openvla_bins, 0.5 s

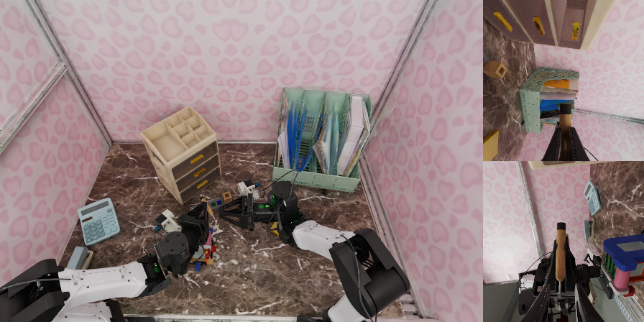R -51 150 773, -100 3 9, 8 71 69, 30. L -112 137 790, 28 -69 67, -9 -72 -69, 11. Camera 912, -1 -63 -77

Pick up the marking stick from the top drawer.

127 127 128 128 127 127 81 128 128 128 128 128 128 0
